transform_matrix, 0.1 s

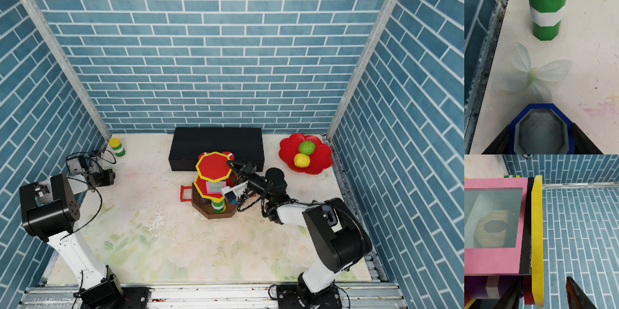R 375 -58 220, 61 79 0, 1 0 100, 45. L 468 480 40, 69 4 -72, 8 -100 2, 55. Camera -120 -52 890, 64 -2 -77, -1 -100 1
right matrix: -0.794 0.006 0.608 0.375 0.608 -0.001 0.794 -0.058 0.005 1.000 -0.003 0.220; gripper: 0.045
left matrix: 0.721 0.077 0.689 0.468 0.066 -0.997 0.042 0.480 0.690 0.015 -0.724 0.040; gripper: 0.055

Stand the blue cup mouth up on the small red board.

right matrix: -0.802 0.009 0.598 0.357 0.598 -0.002 0.802 -0.074 0.008 1.000 -0.003 0.219; gripper: 0.046
left matrix: 0.729 0.089 0.679 0.461 0.081 -0.996 0.043 0.469 0.680 0.024 -0.733 0.100; gripper: 0.044
